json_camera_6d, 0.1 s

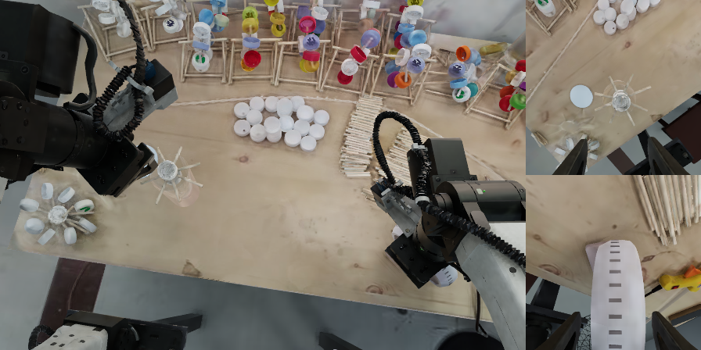R 256 120 593, 26 35 90, 79 -62 1, 66. L -167 -30 496, 23 5 97, 70 69 -20, 53. Camera 700, 0 -31 -95
{"right": {"position": [0.256, 0.120, 0.593], "rotation": [-0.562, -0.704, 0.435, 0.786, -0.618, 0.014], "gripper": 0.066}, "left": {"position": [-0.167, -0.030, 0.496], "rotation": [0.677, -0.726, -0.121, 0.699, 0.686, -0.201], "gripper": 0.053}}

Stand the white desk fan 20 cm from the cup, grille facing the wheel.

{"right": {"position": [0.256, 0.120, 0.592], "rotation": [-0.565, -0.706, 0.427, 0.783, -0.621, 0.009], "gripper": 0.066}, "left": {"position": [-0.166, -0.024, 0.492], "rotation": [0.673, -0.731, -0.109, 0.700, 0.678, -0.223], "gripper": 0.054}}
